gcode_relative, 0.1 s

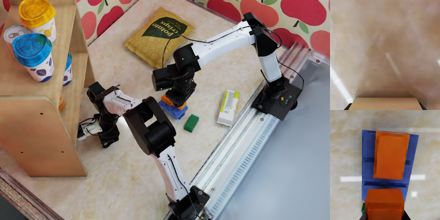R 242 0 92, 8 -3 -100, -1 -100 3, 31. L 398 256 18, 14 27 -95, 86 -51 -1, 63. Camera -135 607 1170, 31 -43 -85, -80 -59 1

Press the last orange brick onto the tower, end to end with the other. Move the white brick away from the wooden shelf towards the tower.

T1 G91 G1 X-2.2 Y-0.5 Z-1.9 A-0.1 B0.0 C-0.6 S18.3
T2 G91 G1 X0.0 Y0.0 Z0.0 A0.0 B0.0 C0.0 S51.3
